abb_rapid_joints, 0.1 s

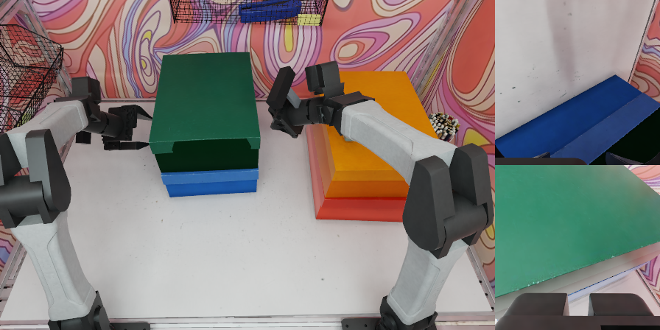R joints 20 107 88 -22 -31 -41, 454 -79 181, 45 70 -56, 89 -37 25, 0. L joints 8 120 93 -35 26 -81, 504 259 116, 49 -37 -79, 84 -3 54, 66. Camera -110 3 768, 60 -1 -80, -2 -100 1
T_ROB_R: MoveAbsJ [19.6,106.6,87.8,-21.6,-30.7,-41.1], vmax, fine, tool0;
T_ROB_R: g_MoveTo 0.0;
T_ROB_L: MoveAbsJ [7.9,119.7,93.4,-34.5,25.5,-80.8], vmax, fine, tool0;
T_ROB_L: g_MoveTo 66.4;

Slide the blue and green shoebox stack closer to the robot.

T_ROB_R: MoveAbsJ [25.2,95.1,73.0,-12.1,-16.7,-32.6], vmax, fine, tool0;
T_ROB_L: MoveAbsJ [10.4,115.8,86.1,-27.6,31.9,-74.3], vmax, fine, tool0;
T_ROB_L: g_MoveTo 52.9;
